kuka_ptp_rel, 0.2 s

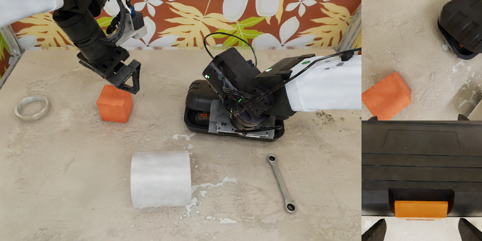R joints 40 97 62 -32 24 44, 332 -116 82, 52 -9 -85, -15 -99 1, 85. L joints -16 111 101 -64 14 26, 404 147 152, 17 -29 -94, -70 -71 9, 92. Camera -53 28 542, 65 -2 -76, -2 -100 1

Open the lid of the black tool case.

R: PTP_REL {A1 1.14, A2 -0.66, A3 -3.11, A4 7.20, A5 5.56, A6 0.42}
R: GRIP(85.0)
L: GRIP(92.8)
